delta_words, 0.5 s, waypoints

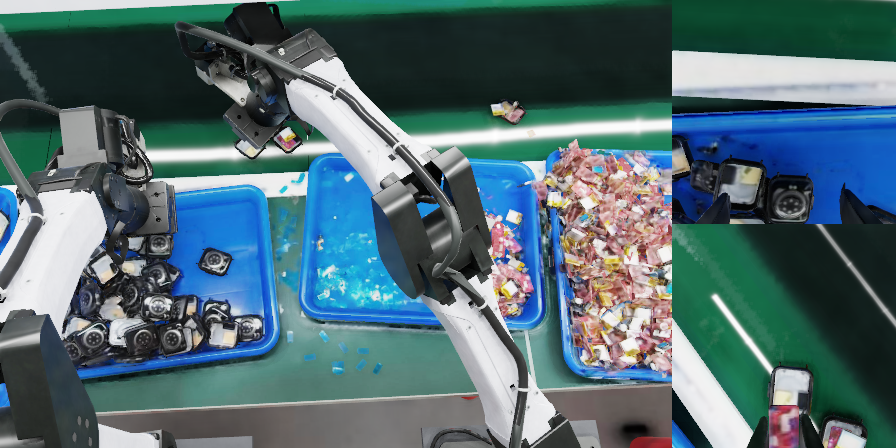R -144 764 473, -42 88 20, 57 9 82, 16. L -273 759 330, -3 94 33, 100 0 9, 60. Camera 828, -2 92 38, 100 2 0

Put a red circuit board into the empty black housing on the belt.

R right 2 down 18 away 4 cw 2 tipright 2 close 14 L near 1 tipaway 0 open 1
